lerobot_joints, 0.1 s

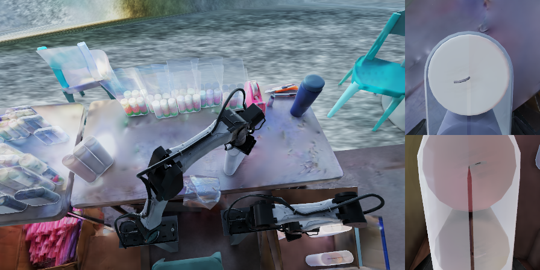R joints -96 159 34 45 -3 -16, -14 -419 -253, 4 -18 -98, -99 -17 0, 61. L joints -57 117 112 -67 -5 -16, 264 -179 172, 25 -21 -95, -64 -77 0, 74. Camera -148 -11 941, 52 -3 -85, -10 -99 -3
{"right_j1.pos": -96.3, "right_j2.pos": 159.4, "right_j3.pos": 34.1, "right_j4.pos": 45.1, "right_j5.pos": -2.7, "right_j6.pos": -15.6, "right_grip.pos": 66, "left_j1.pos": -57.3, "left_j2.pos": 116.8, "left_j3.pos": 111.7, "left_j4.pos": -67.4, "left_j5.pos": -5.2, "left_j6.pos": -16.3, "left_grip.pos": 80}

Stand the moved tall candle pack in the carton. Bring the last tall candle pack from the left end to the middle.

{"right_j1.pos": -96.3, "right_j2.pos": 157.3, "right_j3.pos": 33.0, "right_j4.pos": 44.0, "right_j5.pos": -2.8, "right_j6.pos": -16.0, "right_grip.pos": 67, "left_j1.pos": -57.3, "left_j2.pos": 117.0, "left_j3.pos": 113.1, "left_j4.pos": -68.5, "left_j5.pos": -5.1, "left_j6.pos": -16.3, "left_grip.pos": 100}
